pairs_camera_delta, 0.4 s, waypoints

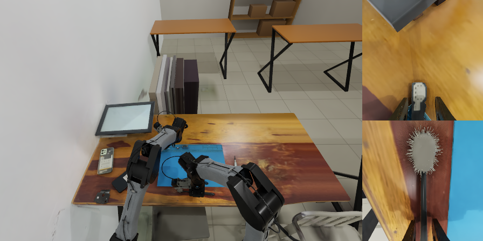R 72 339 796, 2 69 72, 10 -72 69, 21. L -108 121 989, -46 20 87, 66 -58 48, 35. Camera 823, -3 -69 -72

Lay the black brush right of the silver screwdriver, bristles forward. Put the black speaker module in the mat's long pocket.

R: position x=+0 y=+0 z=+1 rotation rx=+0.2 ry=+1.0 rz=+0.6 grip=-1 | L: position x=+0 y=+12 z=+9 rotation rx=-2.2 ry=-0.5 rz=+0.9 grip=-1
